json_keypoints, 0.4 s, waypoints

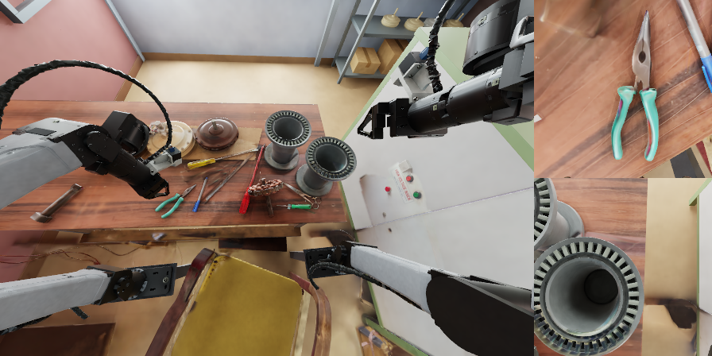R 279 -353 316, 46 1 -89, 0 -100 -2, 93. L 260 237 114, 3 -1 -100, -71 -71 -1, 58. Camera 53 -57 588, 41 -8 -91, -9 -99 5
{"right": {"points": [223.2, -354.6, 421.9, 278.8, -296.3, 316.5, 279.0, -409.5, 314.8]}, "left": {"points": [256.9, 237.7, 233.9, 232.7, 209.4, 113.3, 287.7, 264.6, 114.5]}}

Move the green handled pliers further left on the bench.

{"left": {"points": [255.6, 226.9, 215.3, 225.0, 202.9, 95.3, 283.0, 254.4, 95.3]}}
